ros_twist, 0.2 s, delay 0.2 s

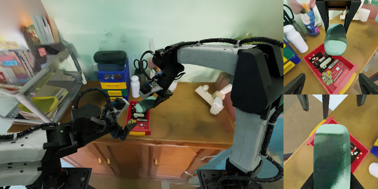R 277 -32 138, -26 46 -85, 78 62 10, 46. L 201 70 136, 66 -65 -39, -73 -67 -11, 92. Camera -90 1 564, 70 2 -72, 2 -100 -1

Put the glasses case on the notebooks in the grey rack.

right_twist: {linear: {x: -0.001, y: 0.000, z: 0.004}, angular: {x: 0.01, y: 0.00, z: 0.01}}
right_gripper: {position: 0.001}
left_twist: {linear: {x: 0.027, y: -0.035, z: 0.000}, angular: {x: -0.05, y: -0.01, z: -0.01}}
left_gripper: {position: 0.093}
